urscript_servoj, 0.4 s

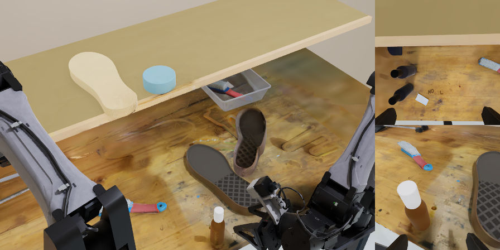R joints 102 79 23 -7 63 62, 94 -62 80, 82 39 -42, 42 -91 -2, 64. L joints 13 77 98 -85 6 12, 272 360 310, 44 1 -90, 1 -100 -1, 92. Camera -364 356 854, 66 -39 -64, -51 -86 0
servoj([1.7793, 1.3750, 0.4011, -0.1200, 1.0949, 1.0790]) # right
rq_move(78) # right
servoj([0.2323, 1.3369, 1.7081, -1.4789, 0.1064, 0.2046]) # left
rq_move(0) # left

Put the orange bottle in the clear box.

servoj([1.8049, 1.5056, 0.5025, -0.1417, 1.1521, 1.1361]) # right
